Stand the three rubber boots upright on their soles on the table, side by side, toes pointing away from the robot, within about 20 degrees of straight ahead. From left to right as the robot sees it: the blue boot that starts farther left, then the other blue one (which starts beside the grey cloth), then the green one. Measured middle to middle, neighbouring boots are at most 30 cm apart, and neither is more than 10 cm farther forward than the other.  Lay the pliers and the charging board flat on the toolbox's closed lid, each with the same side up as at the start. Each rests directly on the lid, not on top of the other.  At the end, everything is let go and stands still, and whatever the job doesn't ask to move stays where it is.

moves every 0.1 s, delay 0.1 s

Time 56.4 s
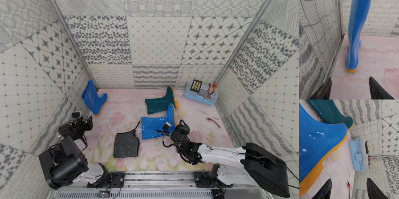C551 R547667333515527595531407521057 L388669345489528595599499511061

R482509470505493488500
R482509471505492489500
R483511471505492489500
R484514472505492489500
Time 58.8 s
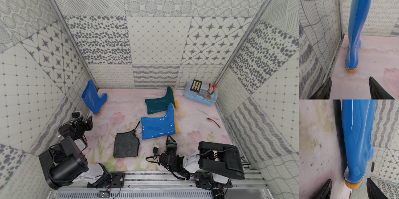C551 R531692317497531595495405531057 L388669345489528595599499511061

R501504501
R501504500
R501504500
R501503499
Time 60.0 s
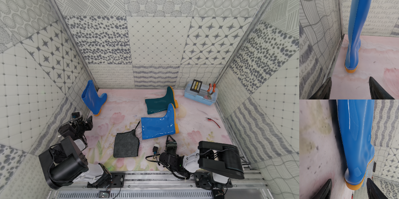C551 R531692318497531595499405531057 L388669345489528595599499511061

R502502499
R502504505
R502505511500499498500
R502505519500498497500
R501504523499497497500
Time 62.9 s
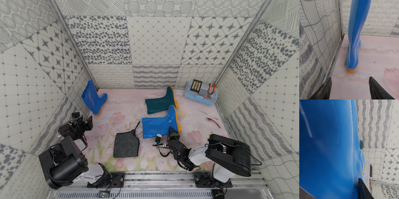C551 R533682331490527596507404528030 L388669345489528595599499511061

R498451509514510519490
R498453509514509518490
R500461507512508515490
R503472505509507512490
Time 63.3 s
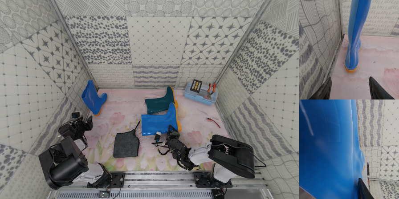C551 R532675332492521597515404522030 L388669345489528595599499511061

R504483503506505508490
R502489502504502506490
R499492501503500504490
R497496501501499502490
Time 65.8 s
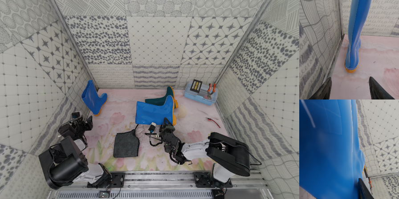C551 R522663339494510599538408511030 L388669345489528595599499511061

R466506521497501514490
R465506521497501515490
R465506522497501516490
R465506522498502516490
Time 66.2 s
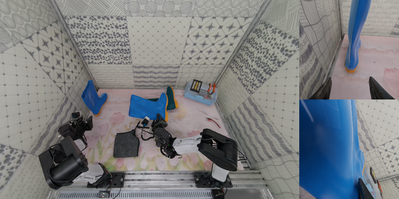C551 R510660345494509599552415511030 L388669345489528595599499511061

R465506523498502516490
R465507523498501516490
R466507523497501516490
R466507523497501516490
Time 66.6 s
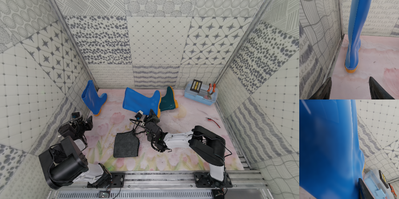C551 R497657353494508600568427510030 L388669345489528595599499511061

R465508524496500516490
R464510524496499516490
R463512524496499516490
R462516524495499517490
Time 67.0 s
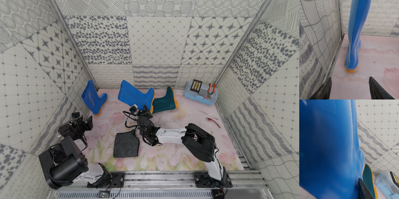C551 R485654360493507600580440510030 L388669345489528595599499511061

R462520524495498518490
R463526522496499519490
R464532521497499519490
R465539517498500520490
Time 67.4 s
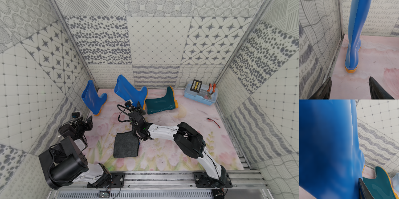C551 R473655367492507599590457510030 L388669345489528595599499511061

R467543514499500520490
R468543510499501521490
R470540509500502521490
R479528504500502517490
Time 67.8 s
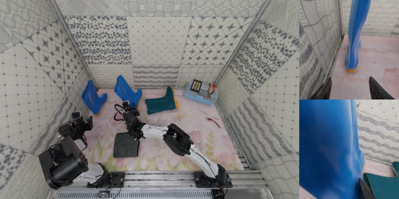C551 R463666373492506599596475509030 L388669345489528595599499511061

R480523499500501516490
R480519496499501515490
R478517497500500515490
R482519496499500511490
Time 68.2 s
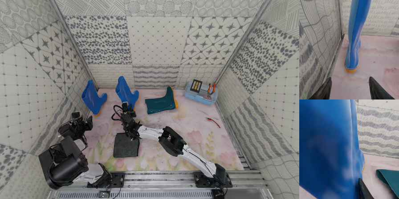C551 R457670374493503600599491507030 L388669345489528595599499511061

R488524496498499510490
R491526496498500511490
R494523497498500509490
R496522497499500507490
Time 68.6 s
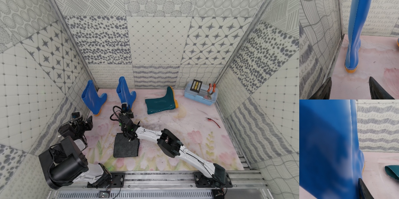C551 R454673374493502600600502507030 L388669345489528595599499511061

R497521497499499505490
R498519497499499505490
R497521496499499504490
R498523496499499503490
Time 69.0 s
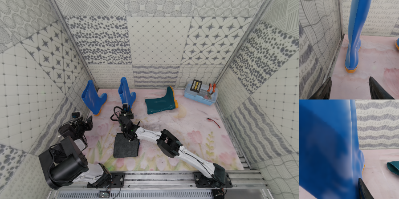C551 R454674374493503600600506507030 L388669345489528595599499511061

R498525496
R498523497
R498522497
R498520497
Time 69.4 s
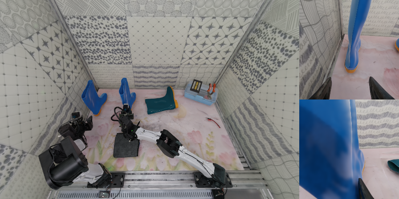C551 R454676374493503600599508507030 L388669345489528595599499511061

R498518497
R498517497
R498517497
R498516497
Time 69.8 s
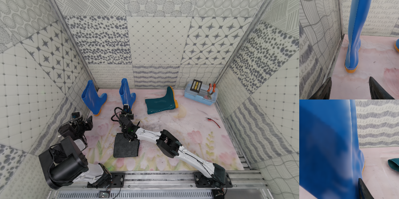C551 R454677374493503600599508507030 L388669345489528595599499511061

R497512497
R497509497
R498508498
R498507498
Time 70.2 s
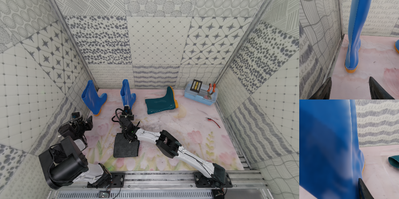C551 R454679374494502600599511506030 L388669345489528595599499511061

R498507498499499497490
R498507498499499497490
R498507498499499497490
R498507498
R498507498
R498507498
R498507499
R498506499
R498506499
R498506499
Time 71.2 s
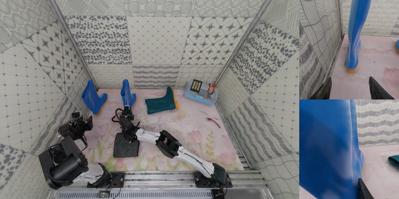C551 R454679374494502600599511506030 L388669345489528595599499511061

R498506499
R499506499
R499505499
R499505499
R501503498499499498536
R502500498499499498536
R502491494499499499529
R506472495
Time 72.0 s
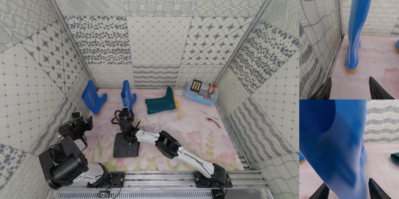C551 R453683371490504599599507510063 L388669345489528595599499511061

R509452495500504504500
R509433492501505507500
R509422485500506508500
R511424480498506509500
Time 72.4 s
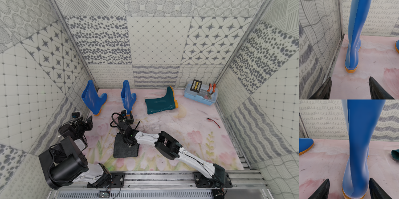C551 R451682366487508599599502513064 L388669345489528595599499511061

R519438479497507504500
R526450481497507499500
R538463486499507491500
R546469490501506486500
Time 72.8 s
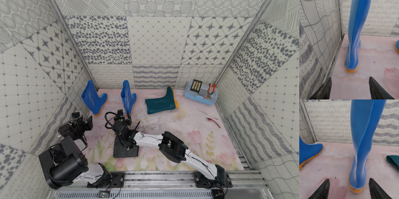C551 R450669356485513598599500516064 L388669345489528595599499511061

R554469496503504482500
R556464500504503482500
R556459506506502483500
R556457511507501485500
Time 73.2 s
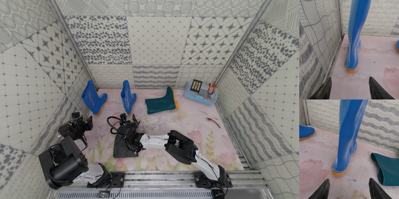C551 R461671350486519597596477519064 L388669345489528595599499511061

R557459516507501485500
R558463520507501485500
R557467521507501486492
R555470520508500486492
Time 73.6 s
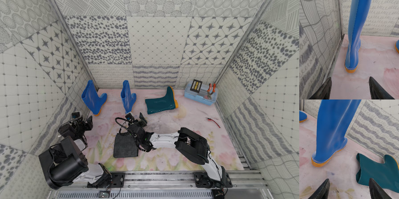C551 R477668350485521597585452524063 L388669345489528595599499511061

R554473520508500486495
R554474520509500485500
R553474520509500485500
R553475520509500485500
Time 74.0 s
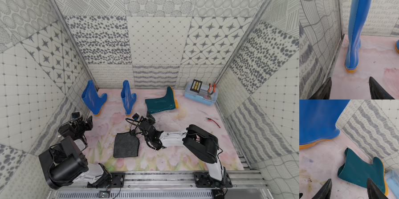C551 R489670353485523596572436527057 L388669345489528595599499511061

R552476519510500486500
R552478519510500486500
R552479519510500486500
R551479519510500485500
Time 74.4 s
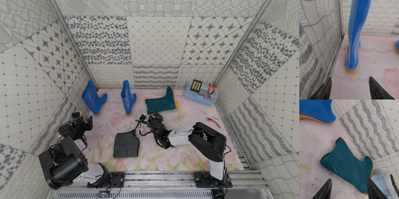C551 R503673357485524596554421528057 L388669345489528595599499511061

R551479519510499485500
R550480518511499485500
R550482518511499485500
R549482518511499485500
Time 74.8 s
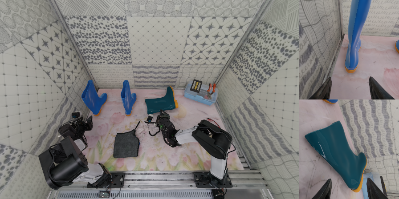C551 R519678361486526596531410529057 L388669345489528595599499511061

R548483518511498484500
R548484518511498483500
R545489518511498483500
R542495517510498484500
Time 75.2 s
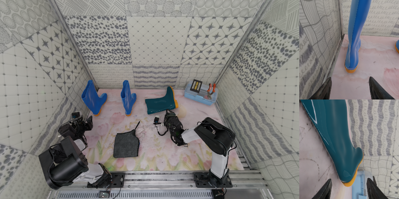C551 R532681365486526596511404527057 L388669345489528595599499511061

R532504516506498487500
R524511514502499491500
R516504511502501496500
R512501511502502499500
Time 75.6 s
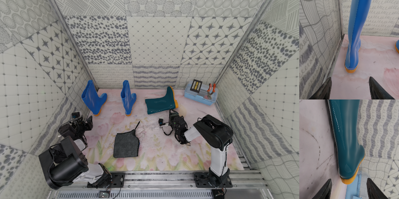C551 R539688368485528595494404528057 L388669345489528595599499511061

R511498512502504501500
R513495513503505502500
R514497512502506502500
R515498511501506502500
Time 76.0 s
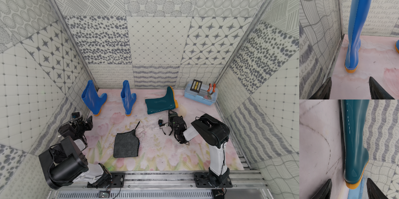C551 R538691369483531594492405530057 L388669345489528595599499511061

R515498511501506502500
R516499509501506502500
R516501508500506502500
R517504508499506501500
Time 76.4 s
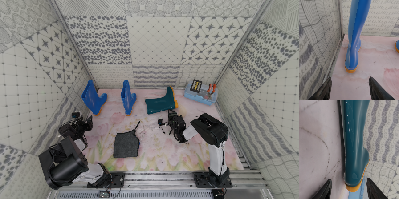C551 R538692371483530594492405529057 L388669345489528595599499511061

R517507507498506501500
R517508506497506501500
R518508504497506501500
R518508503497506501500
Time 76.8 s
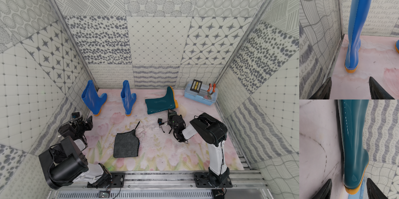C551 R537692372482529594493404529057 L388669345489528595599499511061

R518508503497507500500
R518508503497507500500
R519508503497507500500
R517508502497506500500
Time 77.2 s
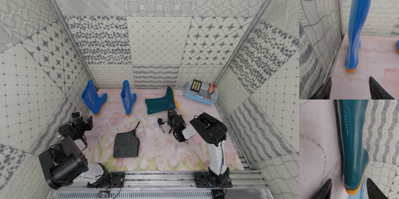C551 R538692373483529594494404529057 L388669345489528595599499511061

R514508500497505499500
R510508499497504499500
R507508497497503498500
R506508497497502498500
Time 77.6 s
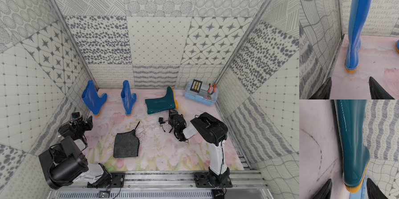C551 R540692374485529594496404529056 L388669345489528595599499511061

R505507497497501498500
R505507497497501498500
R504507497497501498500
R504506502498501498500
R504506507498501498500
R503505514498501498500
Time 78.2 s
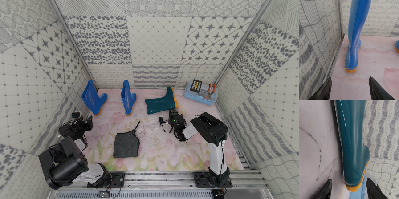C551 R540692374486529595496404529056 L388669345489528595599499511061

R501505518498501498500
R497505520498500498500
R494505521498498498500
R493505522498498499500
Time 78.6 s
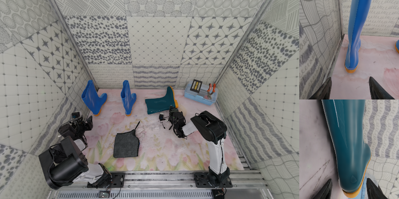C551 R542692381490530595497404529056 L388669345489528595599499511061

R492505522498497499500
R491505521498496499500
R490505520497496499500
R490505517498495499500
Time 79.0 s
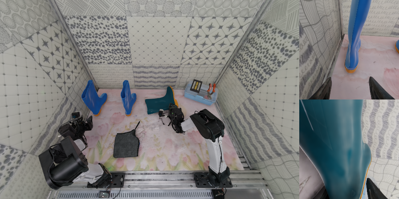C551 R542692388492530595497404529056 L388669345489528595599499511061

R489505515498495499500
R490505509498495499460
R491505504498495499460
R491501502500495499460
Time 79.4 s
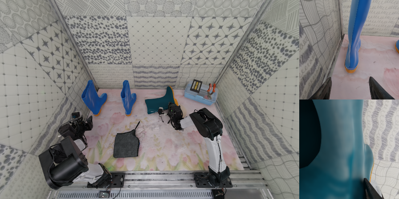C551 R542693393492531595497405531046 L388669345489528595599499511061

R491501502500495499460
R491501502500495499460
R491491501504495501490
R491480500509496504490
R492464497512497508490
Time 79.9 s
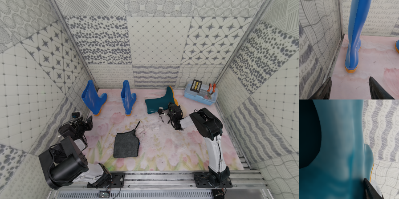C551 R542693393492531595498405531046 L388669345489528595599499511061

R492448495516498512490
R491435494516499518490
R490421495516500523490
R490424499515500521490
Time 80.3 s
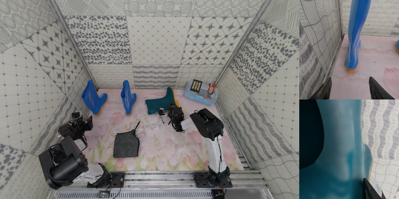C551 R543692390491530595501405530044 L388669345489528595599499511061

R490429503516500518460
R488426506517500518460
R488428506518499516460
R488429506519499515490
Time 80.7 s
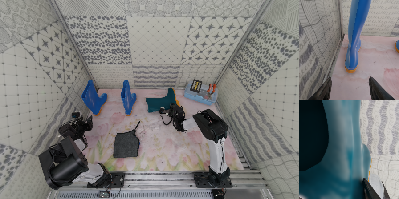C551 R544689388491532594510406533043 L388669345489528595599499511061

R488424506519499517490
R488425507519499516490
R487425507519499515490
R487427508520499513490
